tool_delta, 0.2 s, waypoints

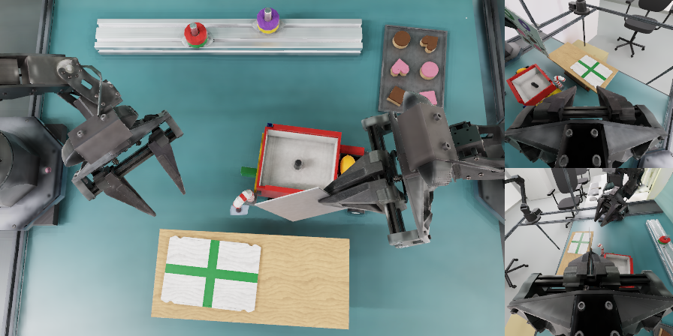R 69 550 91, -89 43 -16, -11 14 98, 2. L -147 620 102, 52 50 -69, -80 1 -60, 45. Camera 796, -4 97 23, 100 4 0

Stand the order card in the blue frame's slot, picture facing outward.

R510523497500485498498 L498501501499500499501
